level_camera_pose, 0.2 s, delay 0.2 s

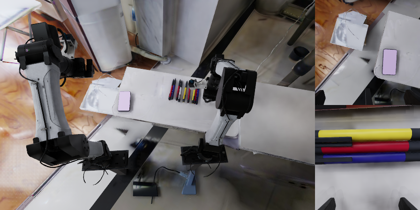R 261 813 480, -1 100 1, 25 -1 97, 74. L -306 537 423, -1 88 47, 100 -2 4, 94. Camera 841, -1 89 46, 100 1 0
R565703370499600501525499597074 L424634356499588547600498504094

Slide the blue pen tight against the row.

R562706371499600499520501598075 L424634356499588547600498504095
